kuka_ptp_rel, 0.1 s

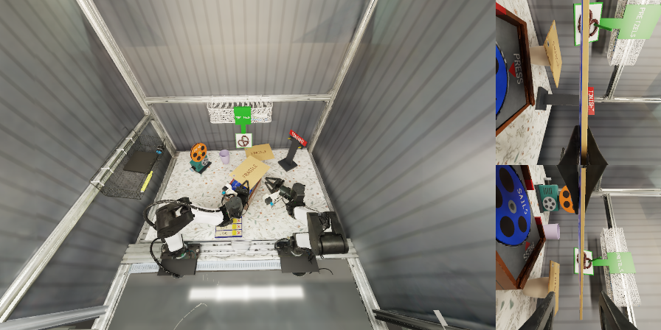R joints 1 76 16 58 -49 -92, 311 -169 198, 63 77 -1, 2 0 100, 44. L joints -65 104 46 59 -49 -90, 301 -52 204, 96 -29 0, 0 0 100, 4. Camera -135 -67 901, 63 1 -78, -2 -100 -2

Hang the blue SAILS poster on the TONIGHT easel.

R: PTP_REL {A1 1.29, A2 1.64, A3 1.16, A4 0.57, A5 1.22, A6 0.11}
R: GRIP(43.6)
L: GRIP(0.0)
